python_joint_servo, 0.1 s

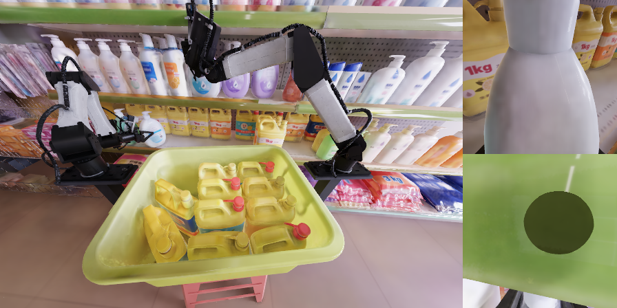R joints 71 136 120 41 65 -26, 341 91 511, 98 7 18, 6 -100 6, 36. L joints 28 152 48 83 67 18, 414 462 103, 75 -64 -14, -65 -76 2, 62. Camera -326 -5 495, 79 -5 -61, -5 -100 2
right.servo_j([1.233, 2.379, 2.094, 0.721, 1.130, -0.460])
right.gripper.move(0.036)
left.servo_j([0.482, 2.651, 0.845, 1.447, 1.163, 0.313])
left.gripper.move(0.062)

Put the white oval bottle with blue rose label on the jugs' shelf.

right.servo_j([1.234, 2.359, 2.112, 0.710, 1.124, -0.444])
right.gripper.move(0.000)
left.servo_j([0.483, 2.658, 0.847, 1.432, 1.105, 0.315])
left.gripper.move(0.021)
